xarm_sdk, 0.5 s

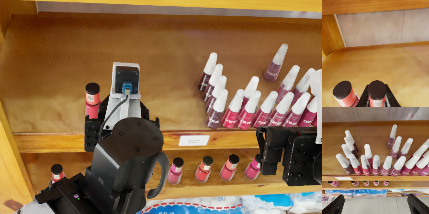R 276 -270 307, 84 2 -54, 1 -100 -1, 95. L 376 -27 273, 99 -1 -11, -2 -100 -5, 21. Camera 0 -7 704, 63 -15 -77, -10 -99 11
right.set_servo_cartesian([276.3, -270.0, 306.6, -178.7, -57.6, -0.3])
right.set_gripper_position(849)
left.set_servo_cartesian([376.0, -27.0, 273.4, -153.8, -83.1, -27.0])
left.set_gripper_position(191)

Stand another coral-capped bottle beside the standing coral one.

right.set_servo_cartesian([276.4, -270.0, 306.7, -178.7, -57.7, -0.3])
right.set_gripper_position(850)
left.set_servo_cartesian([374.2, -21.9, 285.5, -167.4, -85.5, -12.9])
left.set_gripper_position(136)
